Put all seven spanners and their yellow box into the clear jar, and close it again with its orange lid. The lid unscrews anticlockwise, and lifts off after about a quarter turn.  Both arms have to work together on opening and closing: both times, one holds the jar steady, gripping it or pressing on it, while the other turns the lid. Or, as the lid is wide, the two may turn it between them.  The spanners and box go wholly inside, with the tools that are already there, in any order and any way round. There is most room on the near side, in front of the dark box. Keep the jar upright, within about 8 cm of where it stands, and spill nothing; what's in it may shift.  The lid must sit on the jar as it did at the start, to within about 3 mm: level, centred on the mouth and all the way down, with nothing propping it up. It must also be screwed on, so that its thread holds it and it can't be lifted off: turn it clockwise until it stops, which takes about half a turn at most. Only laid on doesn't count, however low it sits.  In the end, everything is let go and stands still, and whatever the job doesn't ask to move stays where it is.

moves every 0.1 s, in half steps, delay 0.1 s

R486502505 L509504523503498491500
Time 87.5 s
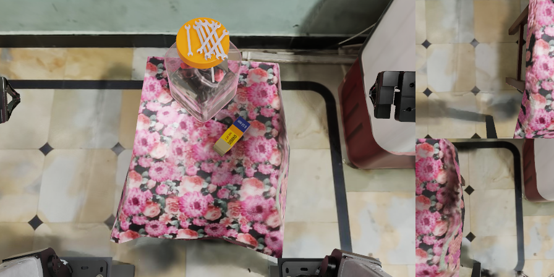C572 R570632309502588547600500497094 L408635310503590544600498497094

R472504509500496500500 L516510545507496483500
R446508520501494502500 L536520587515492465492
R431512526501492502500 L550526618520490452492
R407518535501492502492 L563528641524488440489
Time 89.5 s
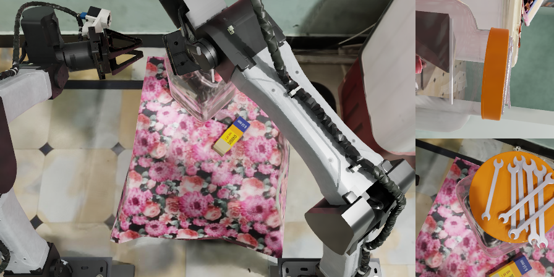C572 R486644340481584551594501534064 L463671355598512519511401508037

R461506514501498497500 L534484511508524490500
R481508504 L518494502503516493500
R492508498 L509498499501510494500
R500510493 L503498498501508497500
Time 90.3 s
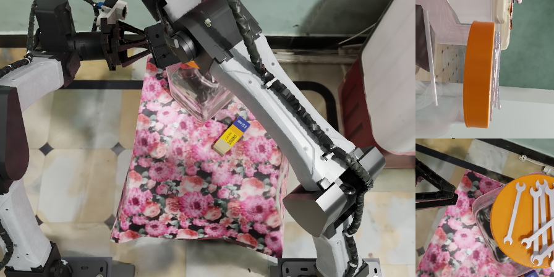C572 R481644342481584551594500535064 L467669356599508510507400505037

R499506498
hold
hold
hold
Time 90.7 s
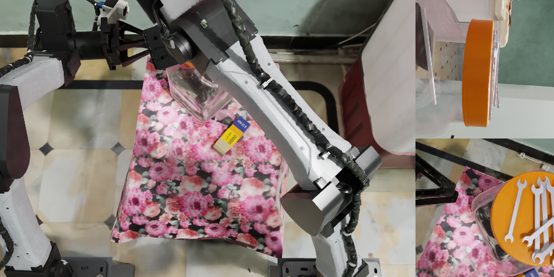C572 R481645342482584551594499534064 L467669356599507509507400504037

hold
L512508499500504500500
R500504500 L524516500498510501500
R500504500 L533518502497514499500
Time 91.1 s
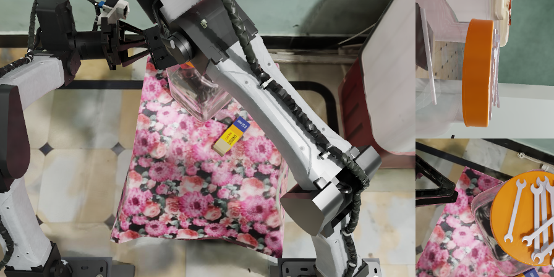C572 R481645342482584551594499534064 L468669357599507507507400503037

R500506500 L537520501496516501500
R498506501 L534516501497514499500
R498506501 L528512502498510501500
R498504501 L523508501498508501500
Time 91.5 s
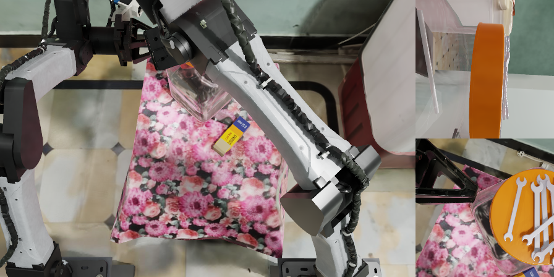C572 R481646341482585550594499534064 L474672358600507500507400503037

R499504503 L513506501
R498500504 L510502500
R496496505504498502500 L512500499499500498500
R496496505 L512500499
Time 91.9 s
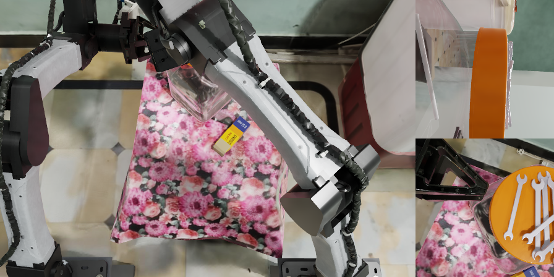C572 R481647341483585550594499534064 L476672359600507498507400502037

R498498504 L513502498
R498496501 L512506496
R500492500 L511508495
R500486500 L510510493
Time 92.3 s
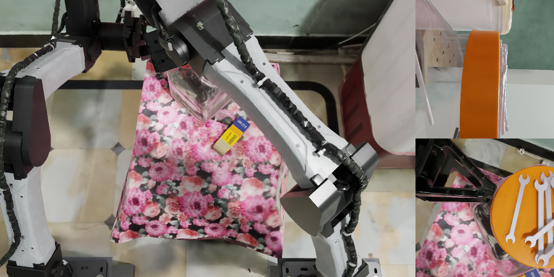C572 R480649342483585550594499534064 L478671359600506497506400500037

R502486499 L507510495
R502486496 L503510498
R502488496 L502508499
R503492498 L502510499
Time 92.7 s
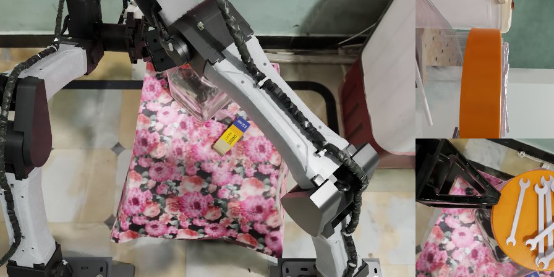C572 R480647342482584551594499535064 L478671358600506497506400500037

R502496499 L502510499495498503500
L500508500
L500506500
hold
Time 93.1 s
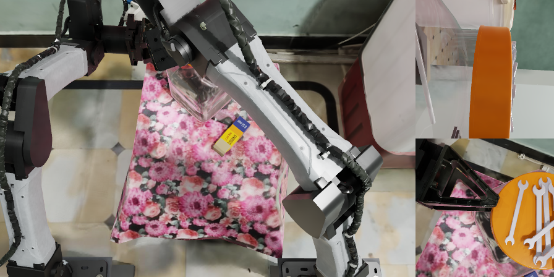C572 R480646342482584551594499535064 L478673358600507497507400504037

L499496503
L499496503
L501494502
L501494502
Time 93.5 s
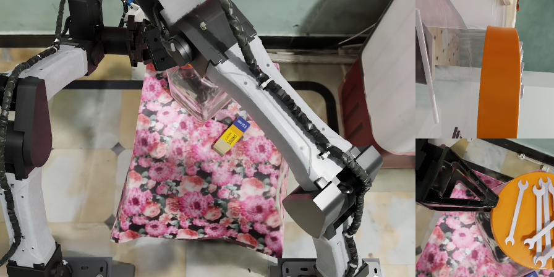C572 R480646342482584551594499535064 L478673358600508498508400503037

L501494502
L501496502
L500496500
hold
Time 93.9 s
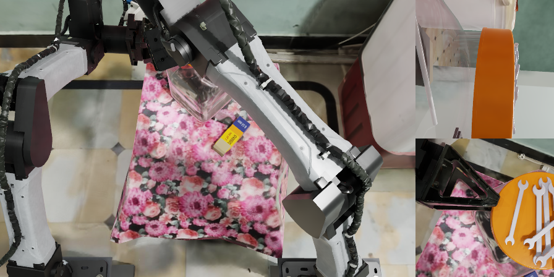C572 R480646342482584551594499535064 L478672358600507498508400503037

hold
hold
R500498500500470510500 L500498500499500498462
R502496499501442519500 L500500500499500498462
R540498502508416529500 L500500500499500498481
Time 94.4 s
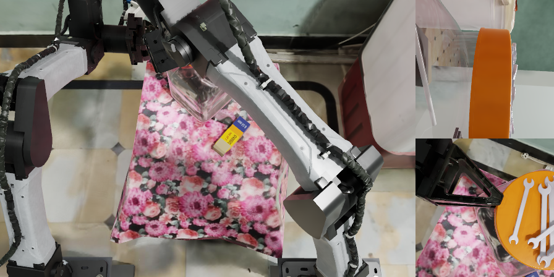C572 R481650340476586546590501544064 L479672358600507498507400502020

R575486514518404541500 L499500498500500500481
R594490523533404548500 L499500498500500500481
R587494527544406553500
R563512527552410554500
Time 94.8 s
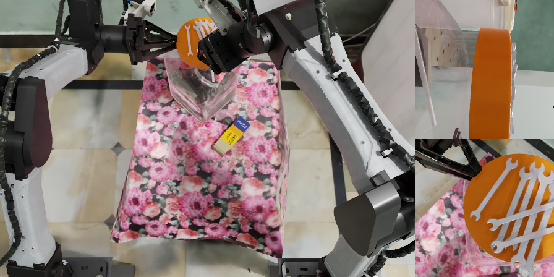C572 R503653344448578535568513572064 L479672358600507498507400502020

R551522528557416558500
R535530529563422559500
R528540534564428561500
R512564535553440556500
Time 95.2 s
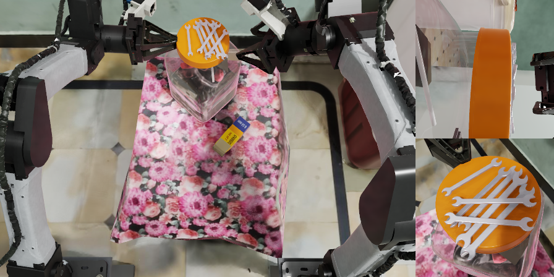C572 R514660350421553529539507592064 L479672358600507498507400502020

R504582534544450553500
R480568521525468536500
R467548513511484524500
R461520503505492514500
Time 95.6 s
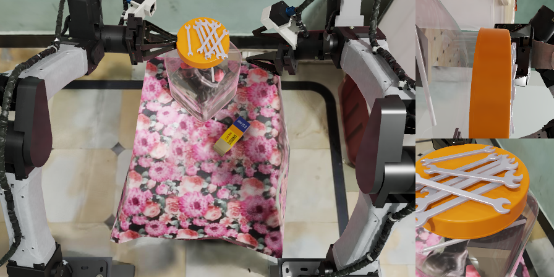C572 R516674356410536523524500597064 L479672358600507498507400502020

R458508500501494512500
R458514500497494509500
R460522498491496508500
R463526496490496507500
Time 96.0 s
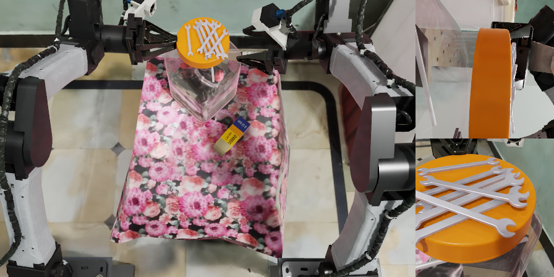C572 R511672357408533523523495597064 L479672358600507498507400502020

R464532493487496506500
R470534492488496504500
R475534493488498504500
R483536493489498502500
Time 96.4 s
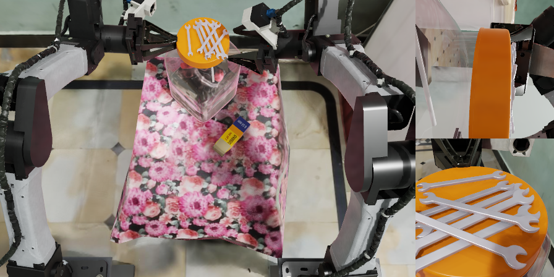C572 R506673357408532521521496598064 L479672358600507498507400502020

R488538494489498502500
R491542494489498502500
R493546493489498502500
R493550490489498502500
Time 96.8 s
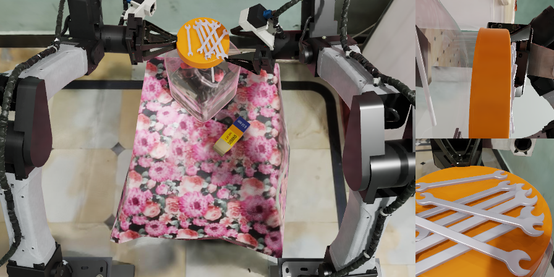C572 R506674358408532521521496598064 L479672358600507498507400502020

R493552490489498502500
R495552489489498502500
R495550489487498502500
R495542489489498502500
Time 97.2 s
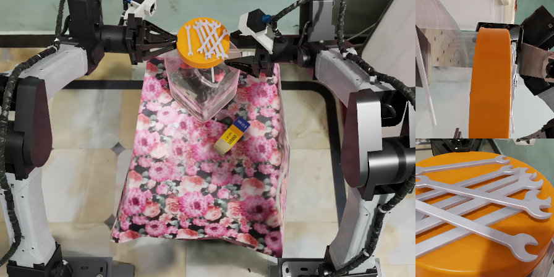C572 R506678358408532521521497598064 L479672358600507498507400502020

R495536489489498502500
R495530489489498502500
R495528489489498502500
R495528489489498502500
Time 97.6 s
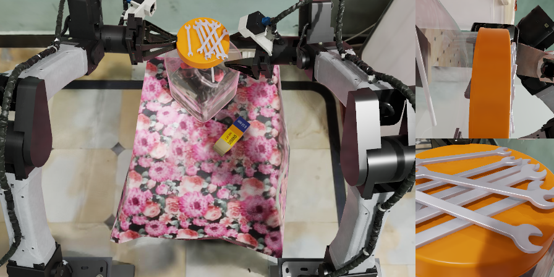C572 R506679358408532521521497598064 L479672358600507498507400501020

R495530489489498502500
R495526489489498502500
R495518493494498502500
R496516498
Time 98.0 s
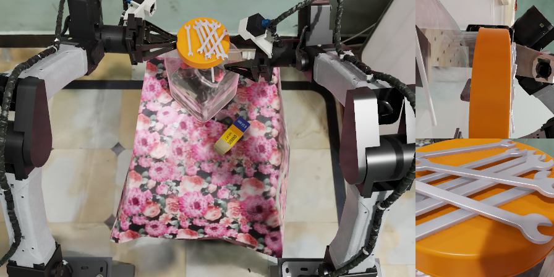C572 R505681356407531519520500598064 L479672358600507498507400501020

R496514498
R498514497
R496512498
R499512498
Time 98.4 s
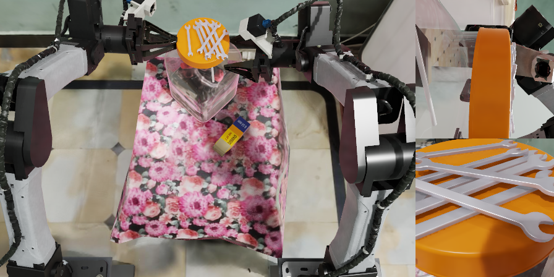C572 R505681357407530519520500598064 L479672358600507498507400501020

R499512498
R499512498
R499512498
R499512498
R499512498
R499512498
R499518498 L502494506502494499490
R499522498 L504486512504488499490
R499522498 L501482512506480498490
R498520497 L502482513506474498490
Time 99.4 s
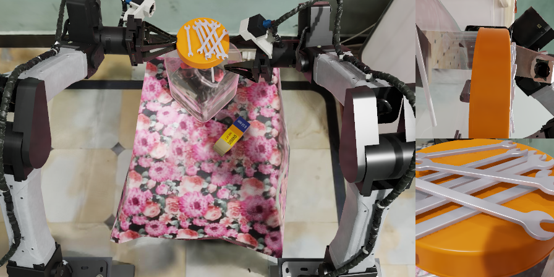C572 R505681357406529518519500598064 L478672358600507501507400502020

R498520497495502496500 L501482512506466498490
R498520497494502495500 L499482513505462497490
R498520497494502495500 L499482513505454497490
R498520497494502495500 L498482511505450497490
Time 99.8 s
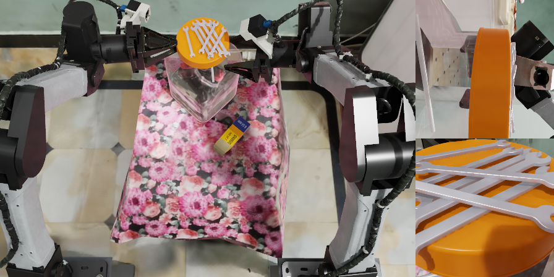C572 R505681357406529518519500598064 L479672356599508515507400503020

R498520497494502495500 L497484509504446495490
R498520497494502495500 L495486511504446495490
R498520497494502495500 L495486511504446495490
R498520497494502495500 L495488511502446496490
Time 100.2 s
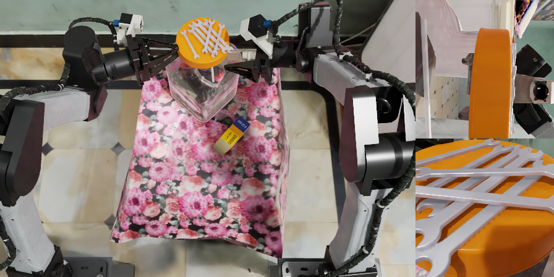C572 R505681357406528518519500598064 L480672353593508537507400505020

R498520497494502495500 L494488512502444496490
R498520497494502495500 L492490510502444496490
R498520497495502493500 L492492510502444496490
R498520497495502493500 L490494510502444496490
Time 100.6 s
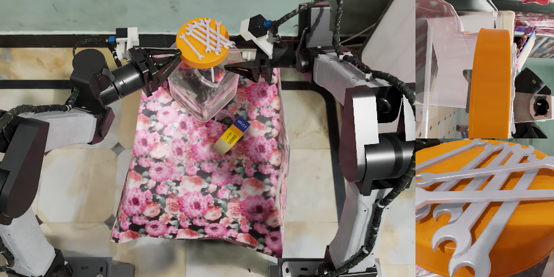C572 R505681357406528518519500598064 L481672350582509556507400507020

R498520497495502493500 L490494510502444496490
R496518498495502493500 L488496508502442496490
R496520498495502493500 L488496508501442497490
R499518498495504493500 L487498506501442497490
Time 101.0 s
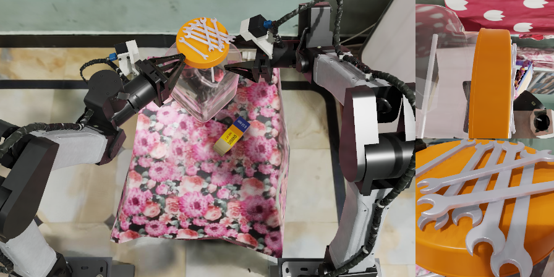C572 R505681357406528518519499598064 L483672348568509573505400508020

R499518498497502495500 L487500506502442499490
R499518498495502493500 L486502505502442499490
R496518498495502493500 L486502505502442499490
R499518498495504493500 L487504502500444500490
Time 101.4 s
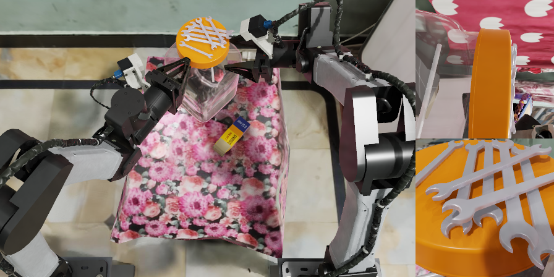C572 R505681357406528518519499598064 L485672346550510586504400509020

R499518498497504495500 L487504502500444500490
R499518498494504495500 L488506501500444500490
R499518498494504495500 L491506501501444502490
R500518500495504493500 L494508502501442502490
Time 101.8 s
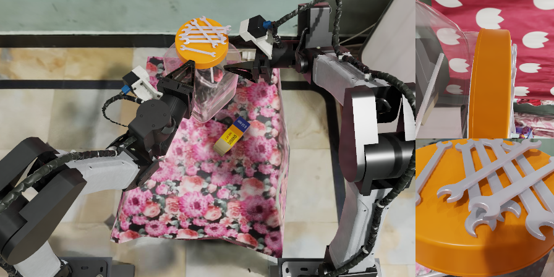C572 R505681356406528518518499598064 L487672345531511595502401511020

R500518500495504493500 L496510501501442502490
R500516500497504495500 L496510501502444503490
R500516500497504495500 L498508501502446503490
R500516500495504493500 L502508499502448503490
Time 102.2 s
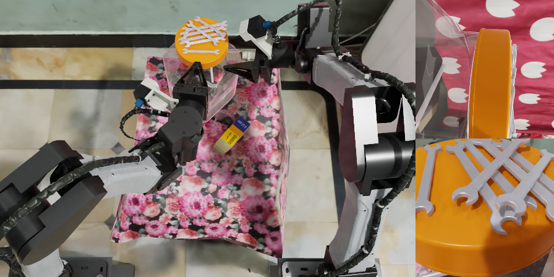C572 R505681356406528518518499598064 L490672344509511599500401511020

R500516500495504493500 L506508501504452502490
R500516500495504493500 L506506501504458502490
R500516500495504493500 L503506501503468501490
R500516500495504493500 L504504502503476501490
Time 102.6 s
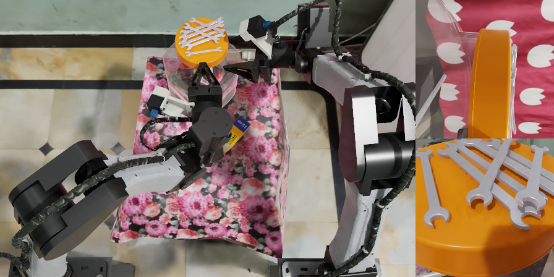C572 R505681356406528518519499598064 L493672344492510599499401510020

R500516500495504493500 L507504503503480501490
R500516500495504493500 L507504503504482499490
R500516500495504493500 L509502503504484499490
R500516500495504493500 L515498504506488498490
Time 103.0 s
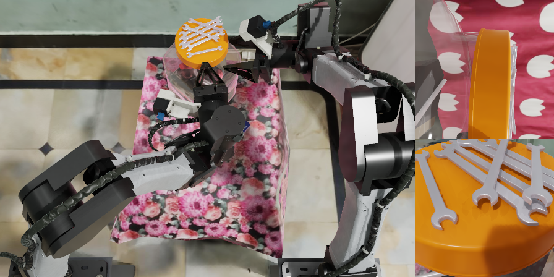C572 R505681356406528518519499598064 L493672345486510598499401510020

R500516500495504493500 L515498504506492498490
R500516500495504493500 L513498505506494498490
R500518500495504493500 L512498504505496497490
R500516500495504493500 L512498504
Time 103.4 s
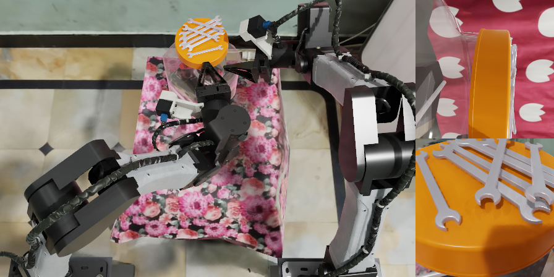C572 R505681356406528518519499598064 L494672345483510598499400510020

R500516500495504493500 L512498504
R500516500495504493500 L512498504
R500516500497504495500 L512498504
R500516500495504493500 L508498502
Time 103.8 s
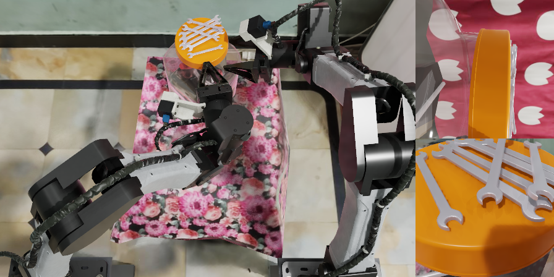C572 R505681356406528518519499598064 L494672345480508598498400508020

R500516500495504493500 L507498503
R500516500495504493500 L507498503
R500516500495504493500 L507498503
R500516500495504493500 L507498503
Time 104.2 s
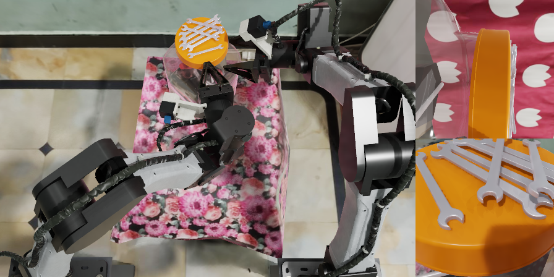C572 R505681356406528518519499598064 L494672345480508598498400507020

R500516500495504493500 L507498503
R500516500495504493500 L507498503
R500516500497504495500 L507498503
R500516500495504493500 L507498503
R500516500495504493500 L506498501
R500516500497504495500 L504498502
R500516500495504493500 L504498502
R500516500495504493500 L499500498501504502490
R500516500495504493500 L493504497504504502490
R500516500497504495500 L493504497504504502490
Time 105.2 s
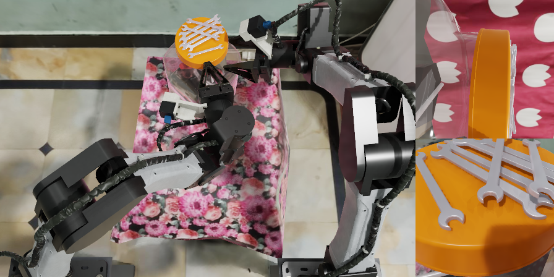C572 R505681356406528518519499598064 L494672345480507598498400507020

R500516500497504495500 L493502497
R500516500495504493500 L493502497
R502518499494504495500 L493496497
R500516500494504495500 L493492497
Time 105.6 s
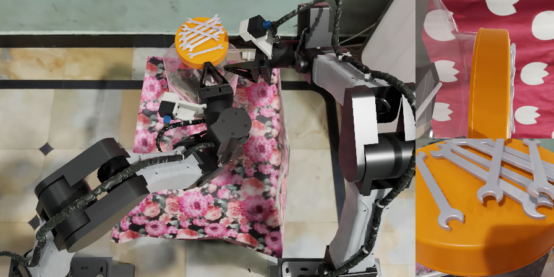C572 R505681356406528518519499598064 L494672345481506598499400506020

R500516500495504493500 L493486497
R500516500495504493500 L493480497
R500516500497504495500 L493480497
R500516500497504495500 L493482497
R500516500495504493500 L493482497
R500516500494504495500 L493482497
R500516500494504495500 L493482497
R500516500495504493500 L493482497
R500516500497504495500 L495482496
R500516500497504495500 L495482496
R500516500495504493500 L495484496
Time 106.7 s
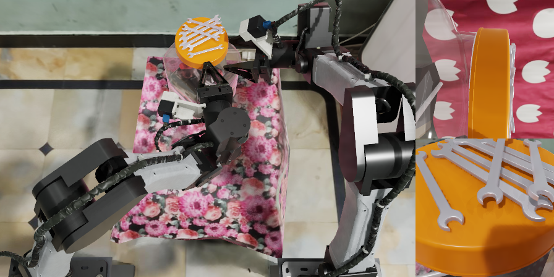C572 R505681356406528518519499598064 L494672345482507598500400507020

R500518500494504495500 L495486496
R500518500495504493500 L496490498
R500516500495504493500 L496496498
R500516500495504493500 L496498498
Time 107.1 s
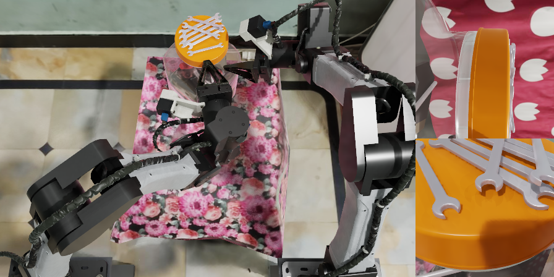C572 R505681356406528518519499598064 L494670345483506598500400506020

R500516500495504493500 L496498498
R500516500495504493500 L494498499
R500516500495504493500 L496498498
R500518500495504493500 L496498498
R500516500495504493500 L496498498
R500516500495504493500 L496498498
R500516500495504493500 L496498498
R500516500495504493500 L496498498
R500516500495504493500
R500516500495504493500 L502498499
R500516500495504493500 L507496500
R500516500495504493500 L507496500
R500516500495504493500 L507496500
R500516500495504493500 L506496501
R500518500495504493500 L507496500
R500516500495504493500 L507496500
R500516500495504493500 L506502501
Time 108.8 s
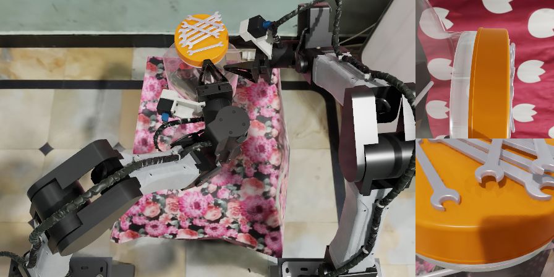C572 R505681356406528518519500598064 L494669345481505598498400505020

R500516500495504493500 L503508501
R500516500495504493500 L503510501
R500518500495504493500 L503510501
R500516500495504493500 L503510501
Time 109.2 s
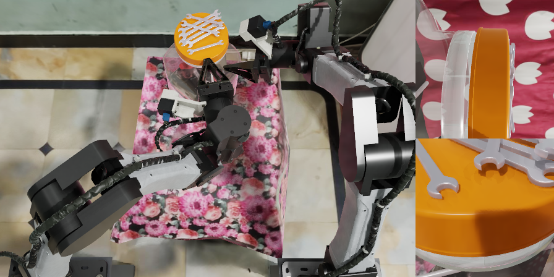C572 R505681356406528518519500598064 L494668345481505598498400505020

R500516500495504493500 L503508501
R500516500495504493500 L503508501
R500516500495504493500 L503508501
R500516500495504493500 L503506501
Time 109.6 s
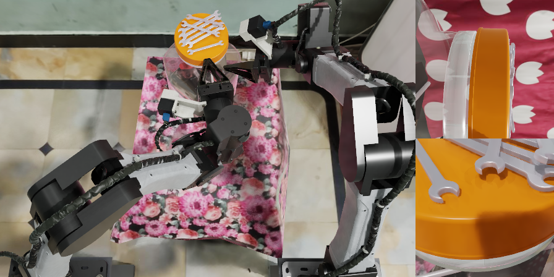C572 R505681356406528518519499598064 L494669345481505598499400505020

R500516500495504493500 L503506501
R500516500495504493500 L503500501
R500516500495504493500 L503494501
R500516500495504493500 L501488502
R500516500495504493500 L503480501
R500516500495504493500 L503474501
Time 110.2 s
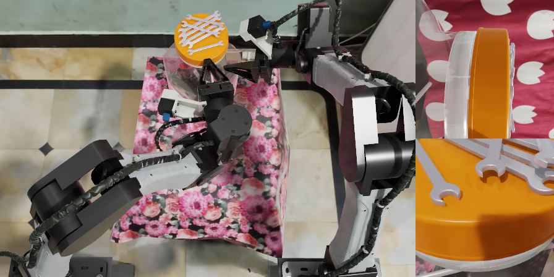C572 R505681356406528518519499598064 L494669345481506598500400506020

R500516500495504493500 L502464499
R500516500495504493500 L502458499
R500516500495504493500 L502450499504502495490
R500516500495504493500 L502448499504502492490
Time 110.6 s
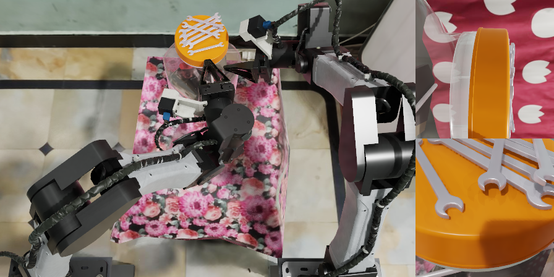C572 R505681356406528518519499598064 L494670345480508598503400509020

R500516500495504493500 L502446499506502491490
R500516500495504493500 L502450499506502491490
R500516500495504493500 L500458500506500491490
R500516500495504493500 L497464499506500491490
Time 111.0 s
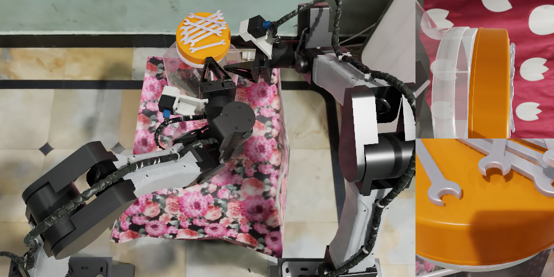C572 R505681356406528518519499598064 L497667344484508598502400508020

R500516500495504493500 L485468503505496494490
R500516500495504493500 L478470508505492494490
R500516500495504493500 L481470504504492495490
R500516500495504493500 L481476504504492495490
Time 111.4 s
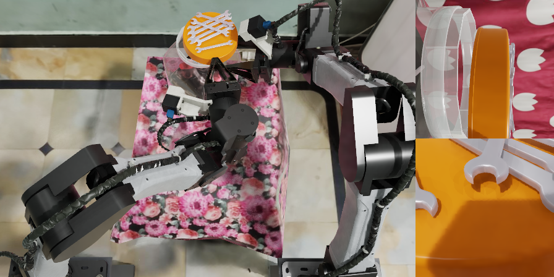C572 R505681356406528518519499598064 L498665344486507599501400507020

R500516500495504493500 L483484504503492498490
R500516500495504493500 L485496506502494499490
R500516500495504493500 L489502505
R500516500495504493500 L495502503
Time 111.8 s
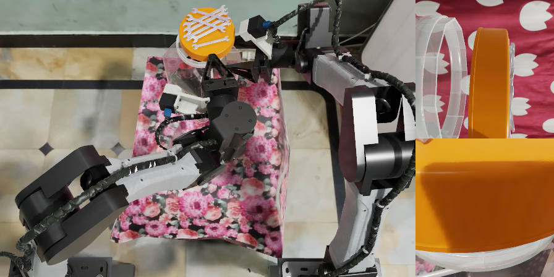C572 R505681356406528518519499598064 L496663344483506598500400506020

R500516500495504493500
R500516500495504493500
R500516500495504493500
R500516500495504493500
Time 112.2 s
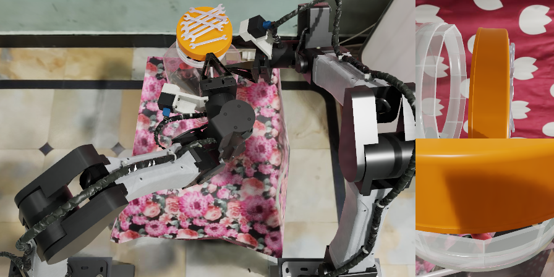C572 R505681356406528518519499598064 L496662344483506598499400506020

R500516500495504493500
R500516500495504493500 L502504499
R500516500495504493500 L502504499
R500516500495504493500 L502504499
R500516500495504493500 L502504499
R500516500495504493500 L502504499
R502512496494502495500 L499504496
R503506493491502494500 L497506492
R509496489491502494500 L494506485498504501490
